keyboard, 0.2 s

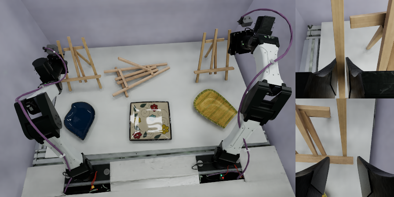R 432 673 635, -6 67 74, 99 -7 15, 50. L -459 740 615, -4 24 97, 100 3 3, 12. Camera 884, -1 88 47, 100 1 0

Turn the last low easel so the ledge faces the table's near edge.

L> w1 x12
